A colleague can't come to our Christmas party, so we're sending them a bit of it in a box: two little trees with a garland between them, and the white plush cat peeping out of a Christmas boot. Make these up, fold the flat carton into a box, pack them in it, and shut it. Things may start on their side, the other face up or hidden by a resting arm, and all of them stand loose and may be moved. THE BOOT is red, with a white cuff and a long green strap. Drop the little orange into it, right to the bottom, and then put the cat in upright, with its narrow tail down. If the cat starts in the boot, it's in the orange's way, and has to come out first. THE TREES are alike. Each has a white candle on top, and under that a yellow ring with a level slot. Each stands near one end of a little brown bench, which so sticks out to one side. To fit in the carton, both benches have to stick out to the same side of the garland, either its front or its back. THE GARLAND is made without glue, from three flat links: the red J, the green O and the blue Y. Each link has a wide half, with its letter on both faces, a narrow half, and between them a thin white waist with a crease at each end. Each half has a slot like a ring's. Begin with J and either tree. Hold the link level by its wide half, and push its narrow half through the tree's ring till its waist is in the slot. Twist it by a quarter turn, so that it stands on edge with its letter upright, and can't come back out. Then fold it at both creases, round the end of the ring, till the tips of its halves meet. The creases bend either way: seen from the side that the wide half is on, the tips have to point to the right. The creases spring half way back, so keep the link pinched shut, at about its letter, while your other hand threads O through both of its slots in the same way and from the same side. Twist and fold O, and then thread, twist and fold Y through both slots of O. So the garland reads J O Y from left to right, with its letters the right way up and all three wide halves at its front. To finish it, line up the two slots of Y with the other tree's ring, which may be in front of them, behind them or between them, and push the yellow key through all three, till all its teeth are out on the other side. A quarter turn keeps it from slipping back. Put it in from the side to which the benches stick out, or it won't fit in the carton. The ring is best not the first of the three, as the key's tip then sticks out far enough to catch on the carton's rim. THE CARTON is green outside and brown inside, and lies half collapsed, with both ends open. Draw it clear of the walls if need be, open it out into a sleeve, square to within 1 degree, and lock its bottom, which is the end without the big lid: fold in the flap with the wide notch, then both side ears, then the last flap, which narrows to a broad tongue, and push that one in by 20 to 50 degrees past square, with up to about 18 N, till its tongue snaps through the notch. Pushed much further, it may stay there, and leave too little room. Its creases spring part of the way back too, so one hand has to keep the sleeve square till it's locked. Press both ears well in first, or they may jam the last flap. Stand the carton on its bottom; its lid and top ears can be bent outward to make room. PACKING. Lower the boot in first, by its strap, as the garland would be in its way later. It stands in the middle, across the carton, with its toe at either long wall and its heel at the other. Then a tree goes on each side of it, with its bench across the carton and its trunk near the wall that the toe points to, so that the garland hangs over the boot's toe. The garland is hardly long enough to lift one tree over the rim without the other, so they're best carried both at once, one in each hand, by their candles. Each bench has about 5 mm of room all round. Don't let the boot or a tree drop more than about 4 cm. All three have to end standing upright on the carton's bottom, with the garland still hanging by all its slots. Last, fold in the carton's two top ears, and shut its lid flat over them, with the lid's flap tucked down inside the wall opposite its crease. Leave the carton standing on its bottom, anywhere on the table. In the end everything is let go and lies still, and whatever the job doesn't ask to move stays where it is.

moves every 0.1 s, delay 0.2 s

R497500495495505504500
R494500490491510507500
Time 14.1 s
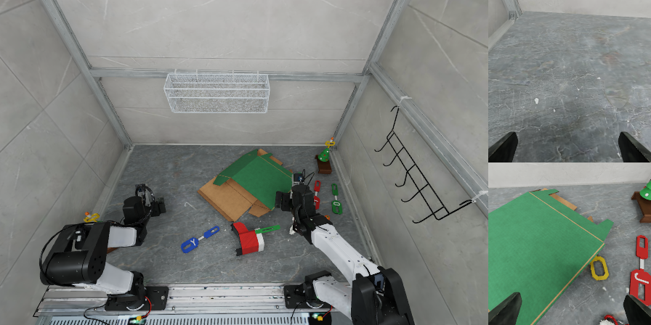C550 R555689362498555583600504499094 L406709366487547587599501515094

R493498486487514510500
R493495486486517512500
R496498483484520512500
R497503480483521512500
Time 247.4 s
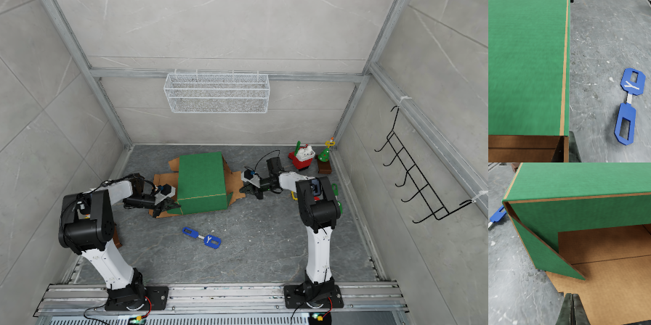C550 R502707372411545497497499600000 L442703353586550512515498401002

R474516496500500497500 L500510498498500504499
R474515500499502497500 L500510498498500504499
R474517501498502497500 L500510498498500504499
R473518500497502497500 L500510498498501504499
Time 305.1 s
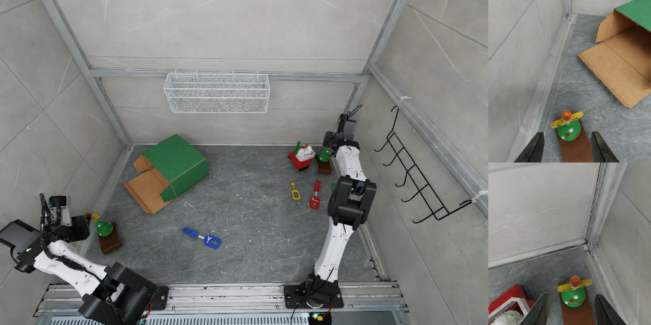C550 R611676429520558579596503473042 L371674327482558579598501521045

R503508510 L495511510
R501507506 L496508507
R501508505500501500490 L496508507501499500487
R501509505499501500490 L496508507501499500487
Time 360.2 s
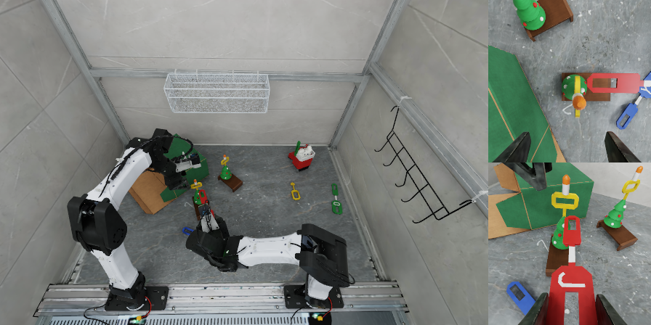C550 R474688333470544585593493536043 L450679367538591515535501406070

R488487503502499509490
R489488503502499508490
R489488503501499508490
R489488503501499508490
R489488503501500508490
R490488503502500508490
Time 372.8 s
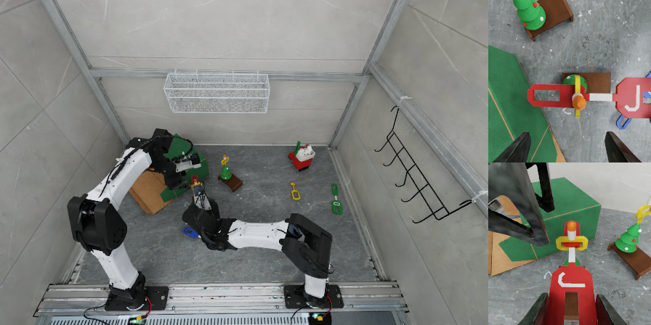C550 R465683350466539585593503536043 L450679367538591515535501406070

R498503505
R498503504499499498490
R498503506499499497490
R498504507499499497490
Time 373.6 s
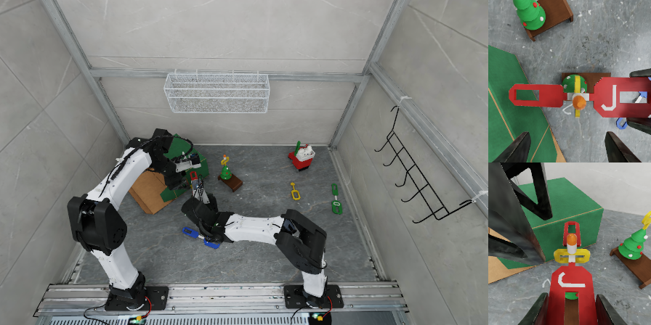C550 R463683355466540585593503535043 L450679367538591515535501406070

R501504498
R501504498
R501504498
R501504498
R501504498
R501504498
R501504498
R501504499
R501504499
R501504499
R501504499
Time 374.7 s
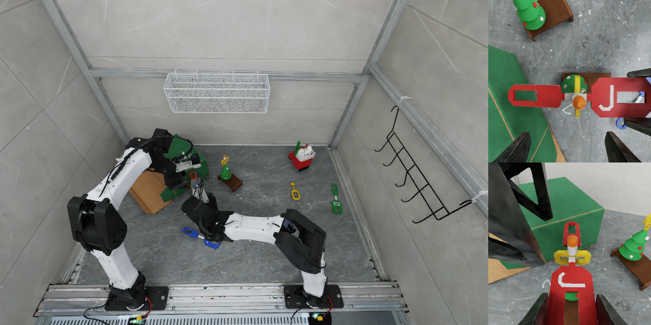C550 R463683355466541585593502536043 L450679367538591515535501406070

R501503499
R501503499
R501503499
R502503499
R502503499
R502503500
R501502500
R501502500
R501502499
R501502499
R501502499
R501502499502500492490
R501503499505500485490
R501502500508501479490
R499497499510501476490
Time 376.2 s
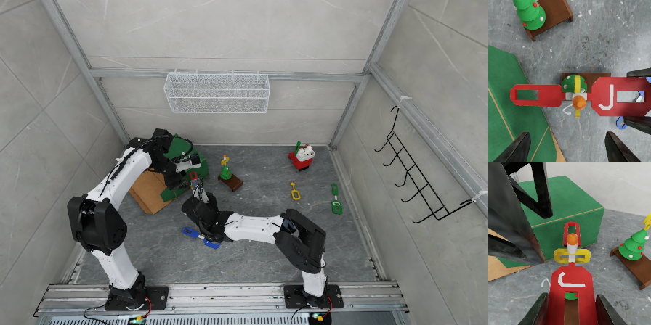C550 R463685355468542585593498537043 L450679367538591515535501406070

R499495499511501475490
R501495500511501474490
R502495500511502474490
R503495501510502474490
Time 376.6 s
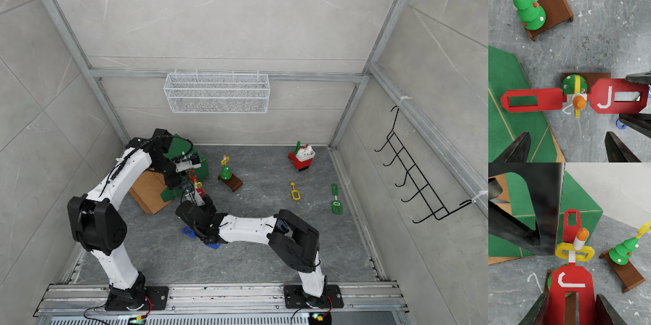C550 R462686354476540588589474536043 L450679367538591515535501406070

R503495501510502474490
R503495501510502473490
R504496501511502473490
R504496500511502473490
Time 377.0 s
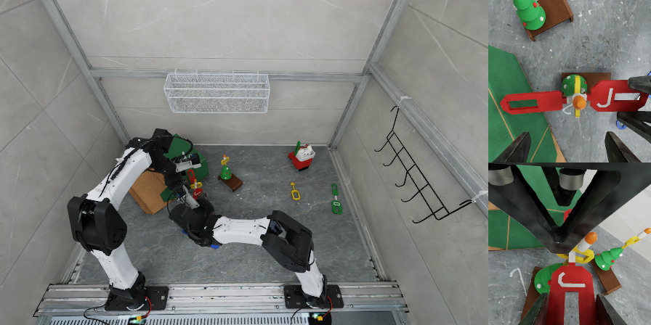C550 R462686354484537592580450533043 L450679367538591515535501406070

R504497500511502473490
R502496501511502473490
R501495501511502474490
R500494501511502474490
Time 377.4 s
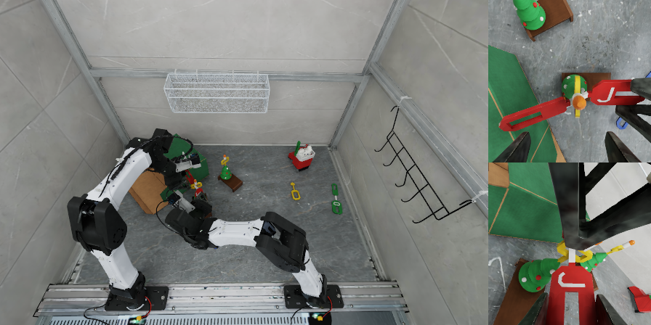C550 R463687354493530595564428528043 L450679367538591515535501406070

R500494500510502475490
R500495500510502475490
R500495500510502475490
R500496501511502475490
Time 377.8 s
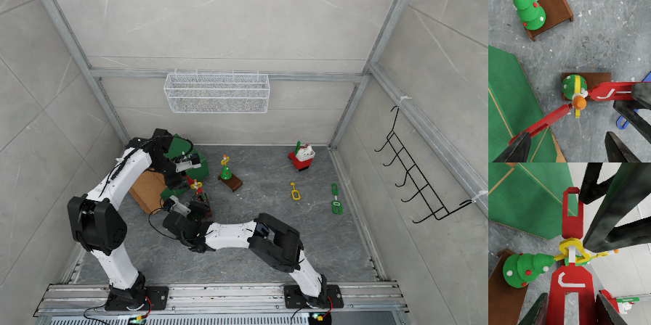C550 R463687354499522597544412520043 L450679367538591515535501406070

R501497500511502475490
R502497499511502475490
R502498499510502475490
R503498499510502474490
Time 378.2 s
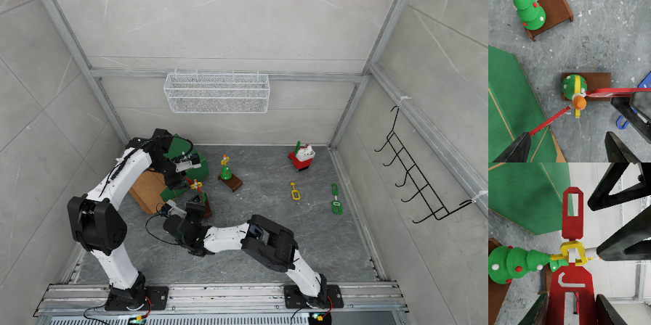C550 R462687355504510599518402510043 L450679367538591515535501406070

R503498499507502481490
R503498499504502488490
R503498499502502494490
R503498499501502498490
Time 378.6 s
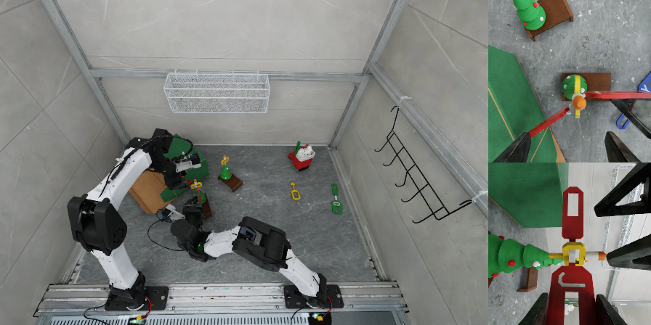C550 R462687355505503600501400503043 L450679367538591515535501406070

R503499499
R502500499
R502500499
R502500499
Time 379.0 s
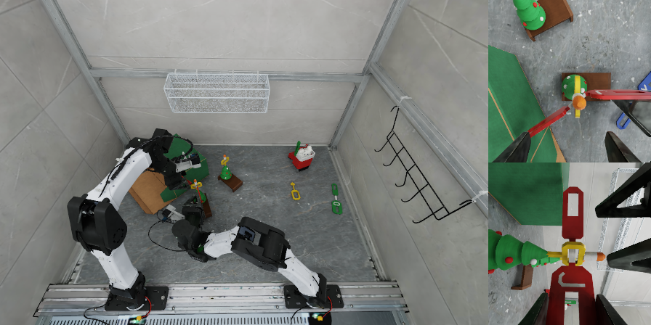C550 R462686355505502600497400503043 L450679367538591515535501406070

R502500499
R502500499
R502500499
hold
hold
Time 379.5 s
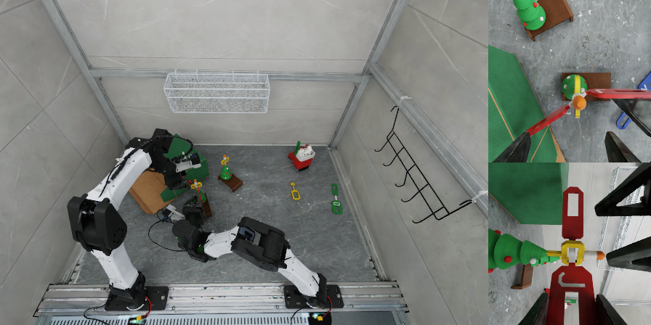C550 R463686355506502600498400502043 L450679367538591515535501406070

hold
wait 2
L491503496
L481506492
L481513492
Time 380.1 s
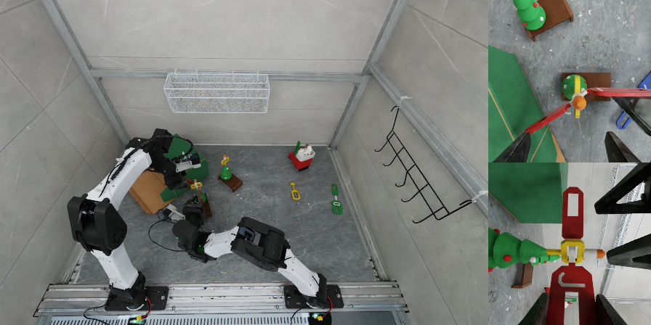C550 R463686355507502600499400502043 L450679367537592515535501406070

L487514495
L499515500504502499500
L504518503505503499500
L504511505505502498500
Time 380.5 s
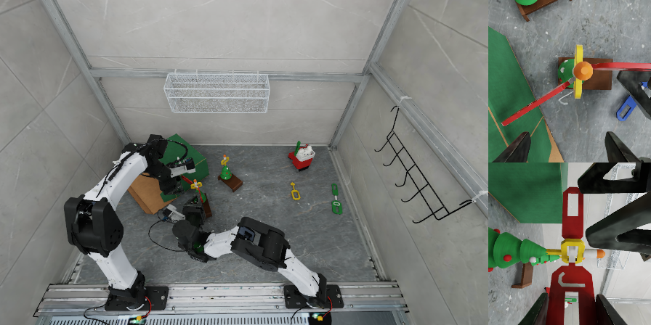C550 R463686355507502600499400502043 L444687364536593511536497407070

L504502505505502498500
L512495509505502498500
L519494510504502498500
L517494508503502499500
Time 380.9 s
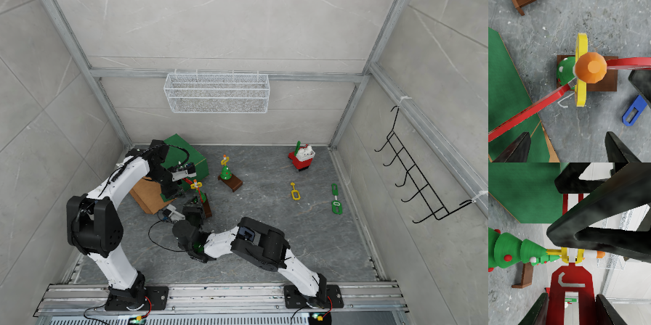C550 R463686355507502600499400502043 L444691365536592513536499407070

L519495510503501499500
L518498510
L518500511
L514500510
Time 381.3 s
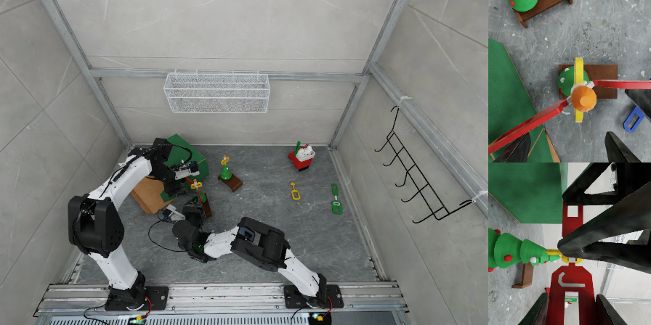C550 R463686355507502600499400502043 L449689366537592514535501406070

L511500510
L510500509
L511500509
L513500509
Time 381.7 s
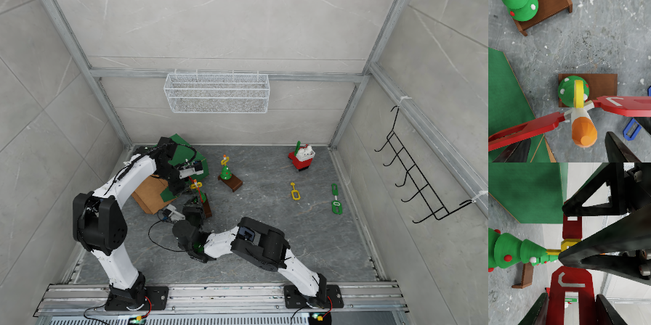C550 R463686355507502600499400502043 L452689367537592514535500406070

L513500509
L511500509
L508500508
L505500507
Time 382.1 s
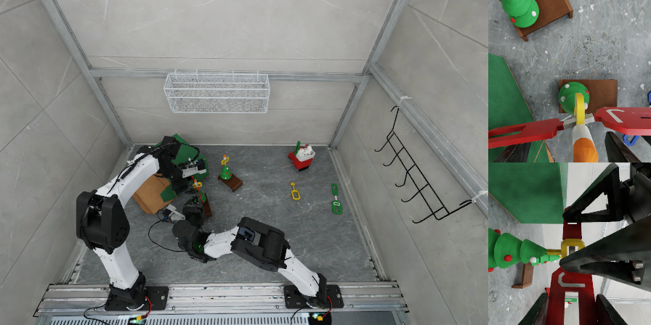C550 R463686355507502600499400502043 L454689369537592514535500406070

L504500506
L504500505
L504500505
L504500506
L504500506
L504500505
L504500505
L504500505
L504500505
L504500505
L504500505
L503500504
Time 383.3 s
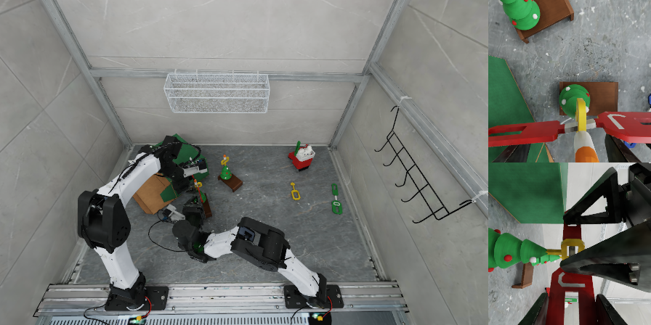C550 R463686355507502600499400502043 L455689369537592515535501406070

L501500503
hold
hold
R502500501500492500490 L501500501
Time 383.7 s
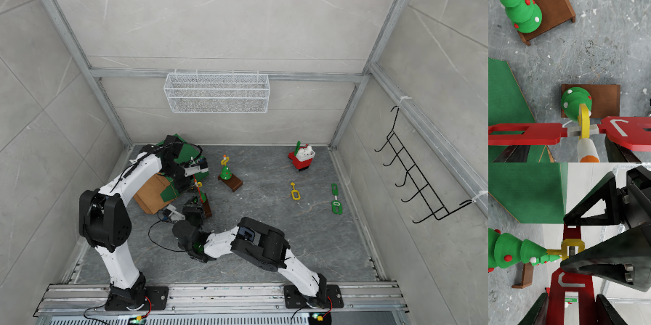C550 R463686355507502600499400502043 L456689370537592515535501406070

R505501502500484499490 L502500501500501500500
R507499503501478499490 L502500501500502500500
R506499504500474497490 L503500501500503500500
R504499505501473497490 L503501500500503500500
R503499506501472496490 L503501499499504500500
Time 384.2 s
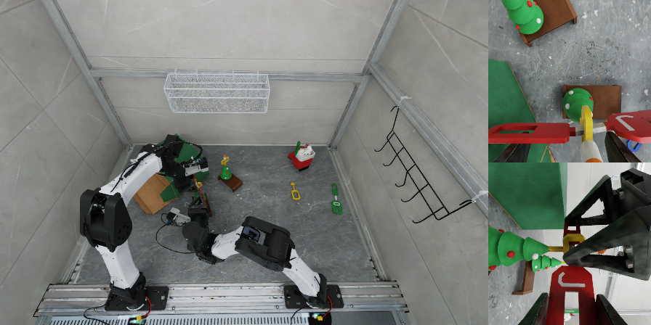C550 R466687355490501599502400501043 L456689371537592515535502406070

R502499506501471496490 L503501498499505500500
R501499506501471495490 L503500498499505500500
R500499506501471495490 L502500496499505500500
R499499505501470495490 L502500495499504499500
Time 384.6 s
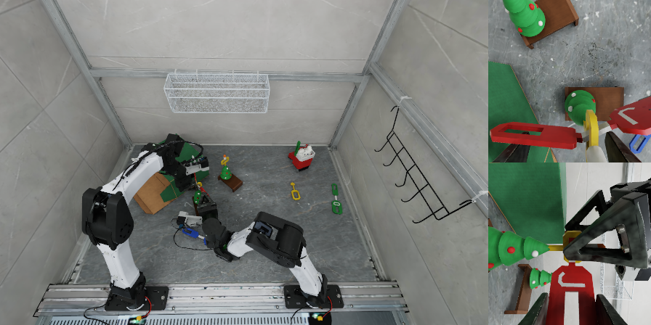C550 R469687357465500594502400501043 L456689372537592515534502406070

R498499504501469495490 L502501495499503499500
R498499502501469496490 L502501495499503499500
R497499501501469496490 L502501495499503499500
R497500500501468496490 L502501495499503499500
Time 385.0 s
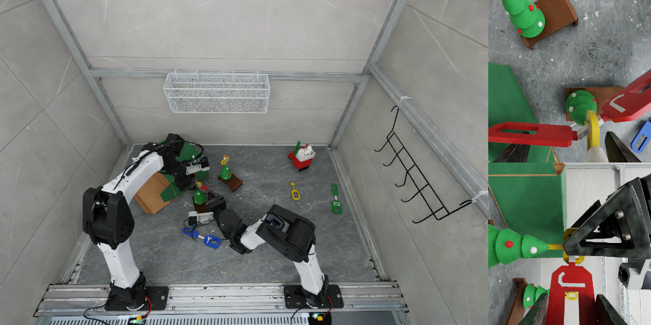C550 R472687361443500582501400501043 L456689372537592515533502406070

R497499500501469496490 L502501495499503499500
R498499499501469496490 L502501495499503499500
R498500499501469496490 L502501495
R496499500501468497490 L502501495
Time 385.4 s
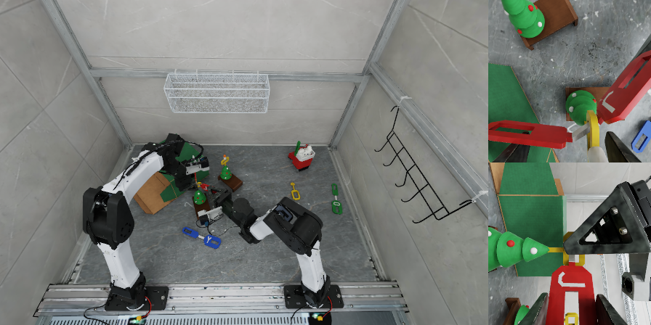C550 R473687364423500564500400500043 L456689372537592515532503405070

R494500500501468497490 L501501495
R493500499501468497490 L501501496
R495500498501477498490 L501501497
R495500497500477498490 L500501497
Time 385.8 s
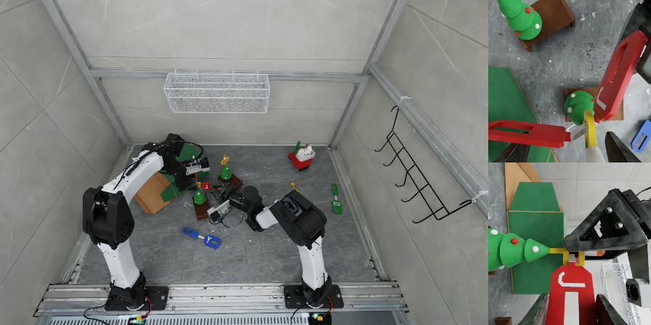C550 R473687367408500538499400500043 L457689372538591514530502405070

R496499498500476498490 L500501497
R496499499500479498490 L500501498
R499500500500479498490 L500501498
R498500499501477498490 L500501498
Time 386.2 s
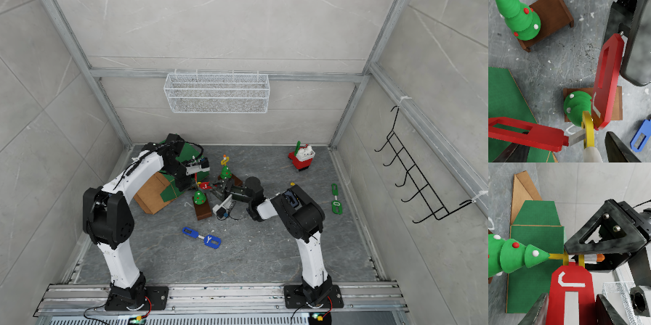C550 R473687368402501521499400500043 L457689371538591514530502405070

R498499499501480499490 L500501498
R500499498500486499490 L500501498
R501499495500491499490 L500501498
R500499496500494499490 L500501498
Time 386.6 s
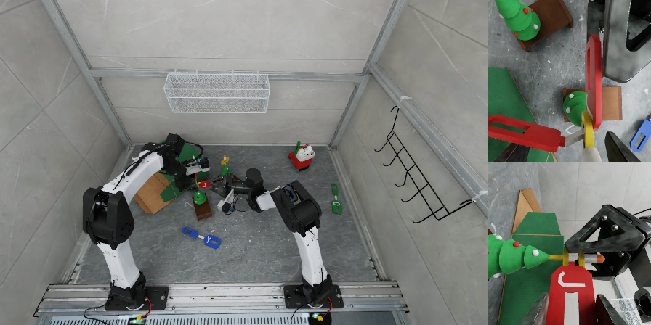C550 R472687369400501507499400499043 L457689371538591514530502405070

R500499498500496499490 L499501498
R500499500500497499490
hold
hold
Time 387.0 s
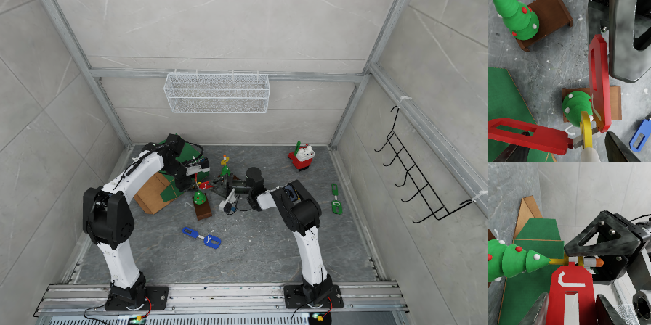C550 R472687368400501504499400499043 L457689371538591513530501405070

hold
L506499501
L512499503
L517499504
L518499507
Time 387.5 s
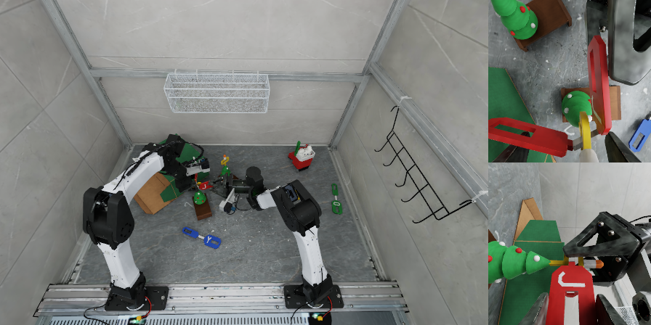C550 R472687368400501501499400499043 L458689370538591513529501404070

L513499509
L510499510501497500495
L509499509501497501495
L507499509501497501500
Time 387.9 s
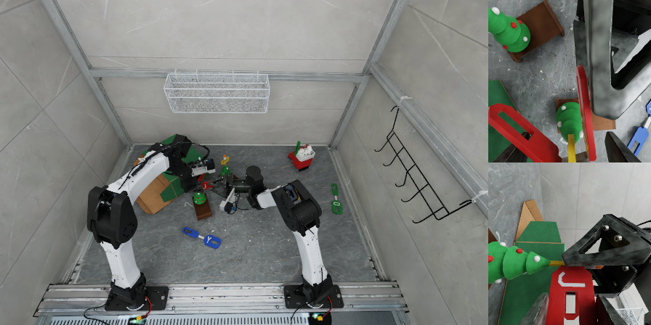C550 R472687368400502501498400499043 L463689370539591511528500404069

L506499508501497501490
L503499506501497501490
L502499505501497501486
L502499504501498501491
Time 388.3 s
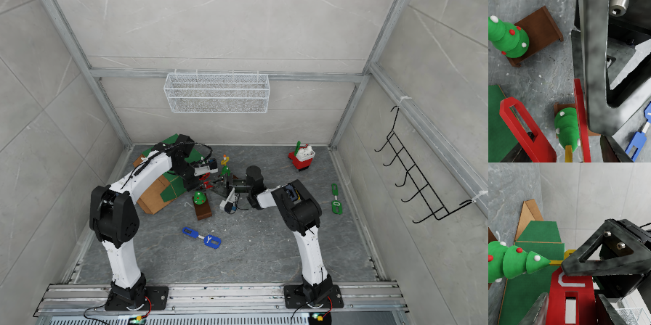C550 R472687368400502501498400499043 L465689370539591511528500404057

L501498503502498501486
L500498502502498501490
L500498502501497501494
L499498502501497502500
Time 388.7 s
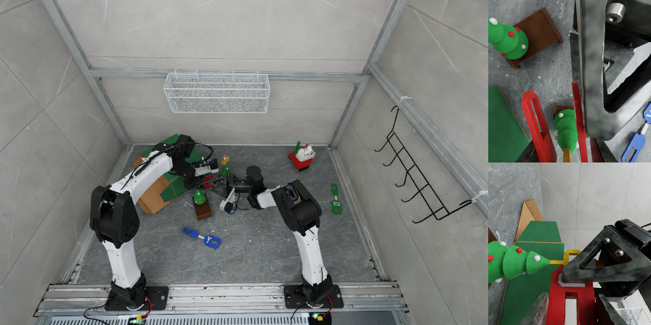C550 R472687368400502501498400499043 L466689370540591511528500404039

L499498502501498502500
L498498502
L498497502
L498497502
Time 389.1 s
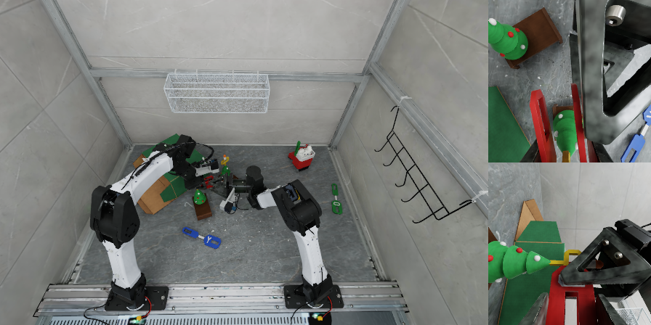C550 R472687368400502501498400499043 L466690370539591511529500404039

L498497502
L498497502
L498497502
L498497502
L498497502
L499497502
L500496502
L500497502
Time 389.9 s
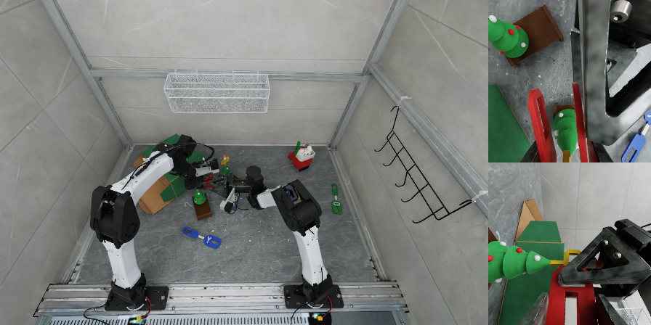C550 R472687368400502501498400499043 L466690370538592512530500404039

L500496502
L501497502
L501497502
L501497502
L501497501
L501497502
L501497502
L501497502
L501497501
L501497501
L501497501
R500500500500498500490 L501497502
R499500500500497500490 L502497502
R499500501500496500490 L502497502501500499491
R500501501499495499490 L502498501501500499491
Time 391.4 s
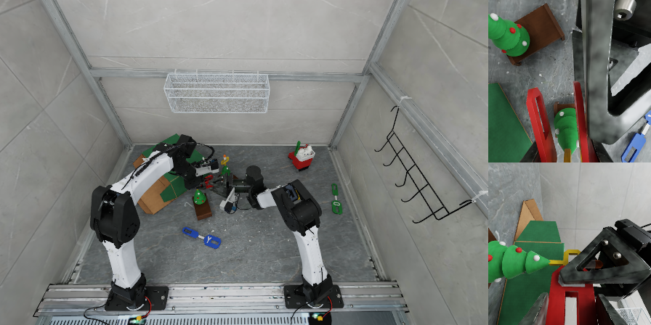C550 R472686369400501500499400498043 L466689371537592513530501405037

R501502500499496499490 L503499500500500499491
R502502500498497499490 L503499500500500499495
R502503499 L503499500501500499485
R501503499 L502499501501500499486
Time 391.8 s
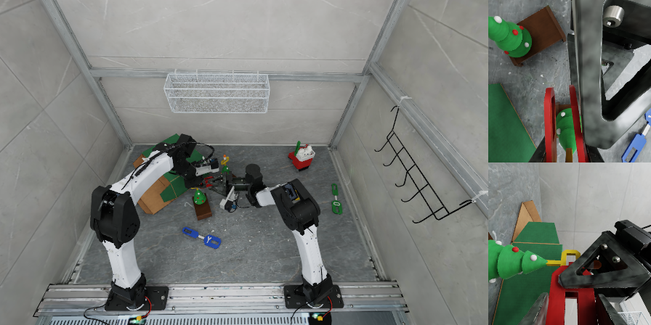C550 R472686369400501497499400497043 L466689370537592513530501405027

R501503499 L501499501501500499488
R501503499 L501499501501500499489
R501503499 L501499501501500499489
R501503499 L501499501
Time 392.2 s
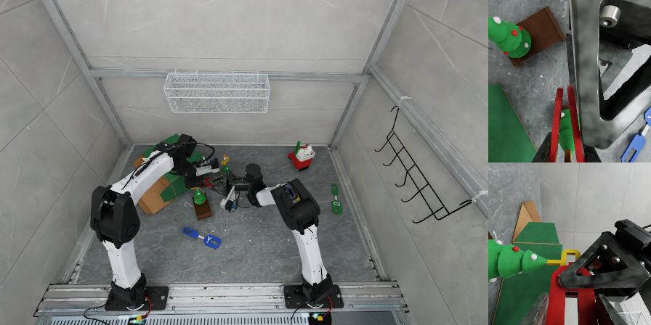C550 R472686369400501497499400498043 L466689370537592513531501405025

R501503499 L501499501
R501503499
R501503499
R500503499
R500503499
R500502499
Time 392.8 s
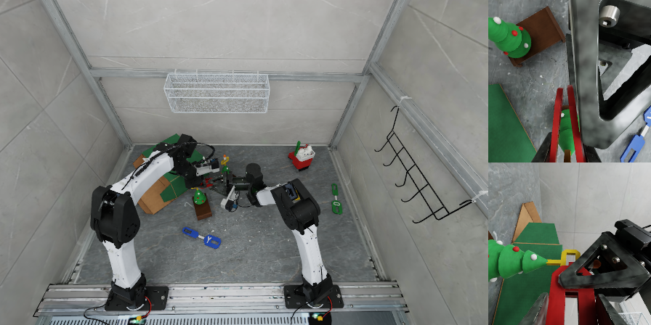C550 R472686369400501496499400498043 L466689370538592513531500405025

R500502499 L501499501
L501498501
L500498501
L501498501
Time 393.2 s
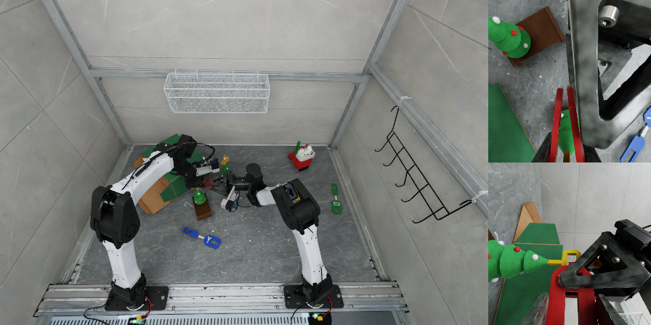C550 R472686369400501496499400498043 L466689370538592513531500405025

L500498501
L500498501
L500498501
L501498501
L500498501
L500498501
L500498502
L500498502
L501498502
L501498502
L500498502
L500498502
L500498502
L500498502
L501498502
L501498501
L501498501
L500498502
L500498502
L500498502
L501498501
R500501500500500500520 L501498501
R500501500500500500520 L501498501
R500501500500500500518 L500498502
R500498500503500501500
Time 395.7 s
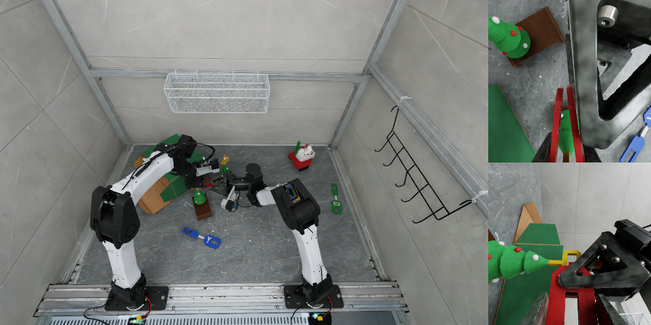C550 R472687369400502496497400502061 L467689371538591514531502405025

R500496500505500501500 L499501498
R500496500505500501500 L500501497
R513496498505508501500 L499501498
R526496495505516501500 L499501498
R538497494503522502500 L499501498
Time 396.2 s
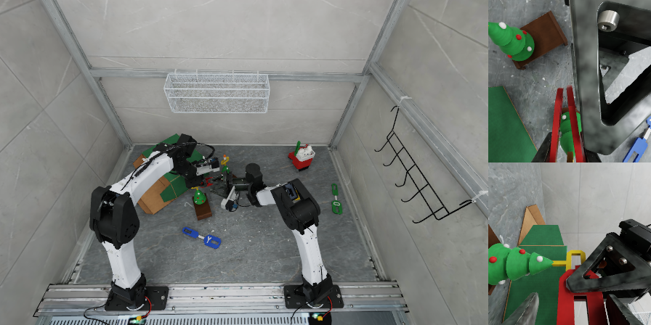C550 R472688369400503497497400502062 L467689371539591514530502405025

R544497499502525503500 L495500502
R544485507504526508500 L496501500499500501490
R543473509506524513500 L497502499498502501490
R544469509504522515500 L498502499498504501490
